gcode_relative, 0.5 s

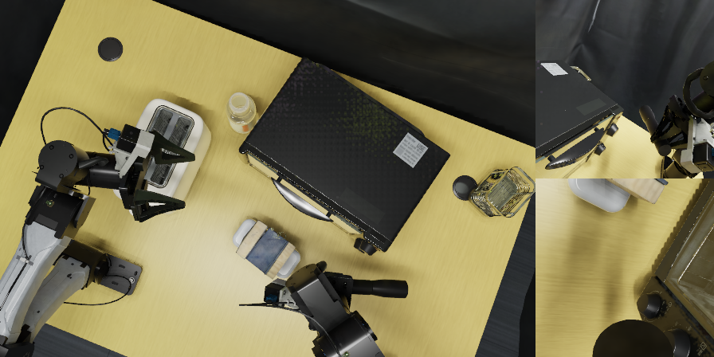R 165 -141 228, 26 6 -96, 93 25 26, 28. L 246 159 364, 26 -97 -1, -84 -23 49, 91. Camera 229 2 1216, 8 3 -100, 37 -93 0

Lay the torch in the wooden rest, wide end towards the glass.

T1 G91 G1 X-20.5 Y51.1 Z-26.7 A-5.8 B3.5 C19.4 S0.0
T2 G91 G1 X0.0 Y0.0 Z0.0 A0.0 B0.0 C0.0 S92.2
